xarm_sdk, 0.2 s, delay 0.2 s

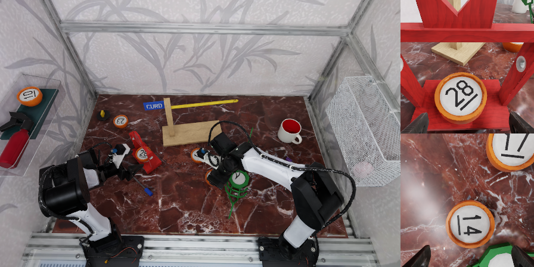R 258 -60 76, 16 26 -95, 86 -51 0, 87. L 325 280 64, 62 -71 -34, -75 -66 1, 83. Camera -146 6 945, 57 0 -82, 2 -100 1
right.set_servo_cartesian([258.0, -59.9, 75.8, -179.9, -17.8, 59.2])
right.set_gripper_position(773)
left.set_servo_cartesian([324.9, 279.7, 64.2, 177.7, -69.8, -46.4])
left.set_gripper_position(736)

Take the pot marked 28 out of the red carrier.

right.set_servo_cartesian([258.1, -60.0, 75.8, -180.0, -17.8, 59.2])
right.set_gripper_position(783)
left.set_servo_cartesian([349.6, 266.9, 56.6, 180.4, -70.1, -47.3])
left.set_gripper_position(733)
